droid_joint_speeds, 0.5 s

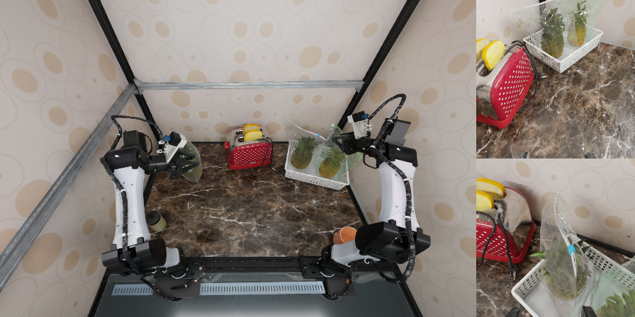R joints -20 85 98 -49 -37 -24, 400 -354 381, 81 34 -47, 38 -92 0, 39. L joints 15 80 100 -85 65 63, 275 219 395, 40 -84 -38, -90 -43 0, 35. Camera -126 65 886, 64 -1 -77, -1 -100 0

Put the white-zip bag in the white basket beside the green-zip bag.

[-0.02, -0.01, 0.04, -0.09, 0.00, -0.02, 0.57, 0.00, 0.00, 0.00, 0.00, 0.00, 0.00, 0.62]
